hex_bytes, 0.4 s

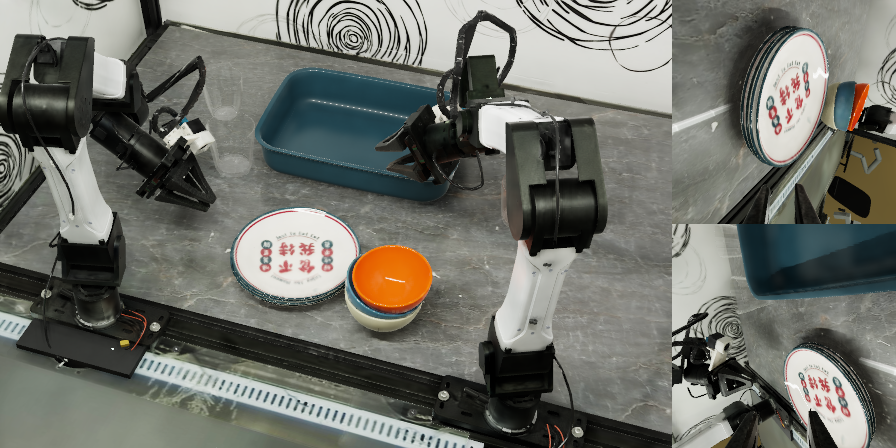R 84 916 1084, -72 58 39, 50 82 -29, 30. L -197 980 1055, 77 58 -26, 55 -81 -19, 17. Camera 1089, 0 70 71, 100 0 0

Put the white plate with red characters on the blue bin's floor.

800800800800800800AAD83A74094A7F385A7BAD24
